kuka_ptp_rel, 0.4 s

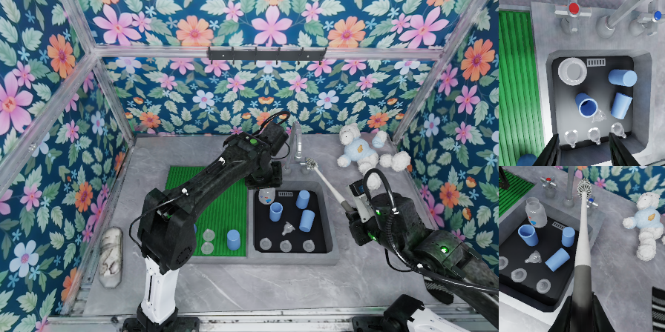R joints 35 45 47 -43 16 1, 238 -198 228, 74 17 -65, 38 -91 19, 19. L joints -39 112 108 -63 0 -37, 361 19 190, 29 -23 -93, -6 -97 22, 47. Camera -116 86 856, 63 -2 -77, -1 -100 1

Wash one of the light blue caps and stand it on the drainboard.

R: PTP_REL {A1 -14.90, A2 -3.29, A3 0.27, A4 -2.04, A5 -11.28, A6 -10.00}
R: GRIP(0.0)
L: PTP_REL {A1 -4.88, A2 4.61, A3 0.11, A4 6.95, A5 -5.27, A6 1.53}
L: GRIP(52.9)
